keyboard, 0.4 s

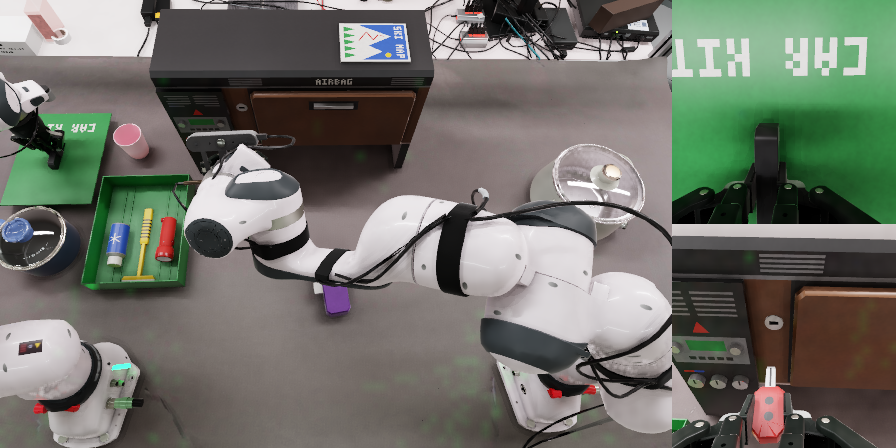R -185 748 482, -6 60 80, 100 -2 9, 28. L -769 996 631, -1 100 -2, 100 1 4, 19. Camera 1049, 3 92 39, 100 -3 0

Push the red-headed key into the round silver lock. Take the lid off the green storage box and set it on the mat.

R> a5 w16 x19 L> f6 x19
